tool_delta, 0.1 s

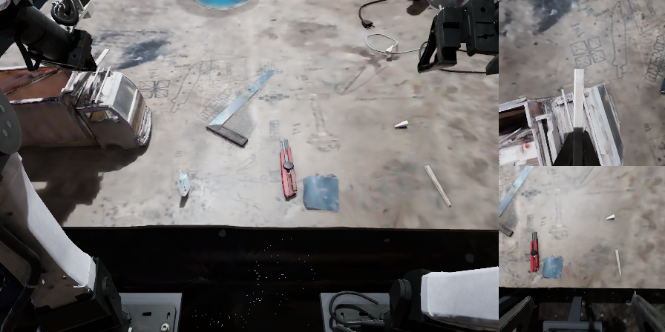R 285 247 349, -2 89 46, 100 2 -1, 92. L -321 373 519, 11 85 51, 97 1 -24, 8. Camera 557, 0 81 59, 100 0 0

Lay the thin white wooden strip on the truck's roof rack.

R500500500 L488506513499496498492
